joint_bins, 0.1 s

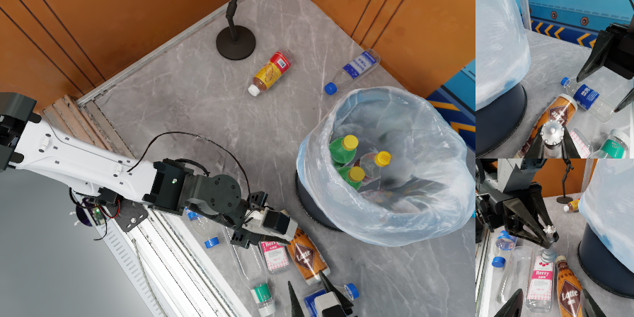R joints 13 49 19 1 -52 -23, 209 -118 158, 35 89 -30, 93 -36 0, 56. L joints -52 79 35 22 9 2, 234 -34 158, 44 -82 -36, -87 -49 4, 16. Camera 148 -1 747, 18 23 -96, 77 -63 0

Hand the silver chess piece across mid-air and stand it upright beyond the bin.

130 130 127 132 131 129 154 126 130 131 128 129 128 26
